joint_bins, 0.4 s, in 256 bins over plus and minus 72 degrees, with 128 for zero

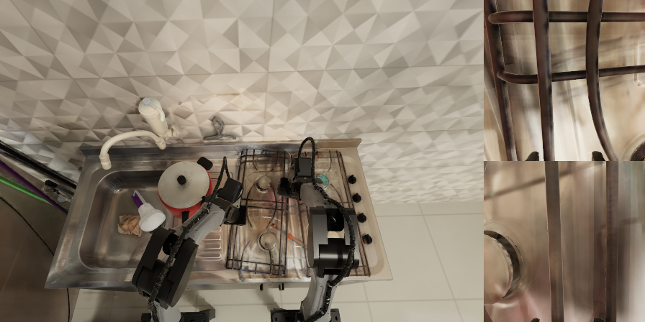R joints -3 121 73 -22 -15 12, 450 -179 163, 35 24 -90, -16 -94 -31, 33. L joints -26 113 67 -30 13 -20, 336 -5 175, 11 -29 -95, -15 -95 27, 32. Camera 73 -30 1094, 48 1 -88, -2 -100 -3

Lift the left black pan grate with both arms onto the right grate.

128 128 128 128 128 128 77 128 128 128 128 128 128 76
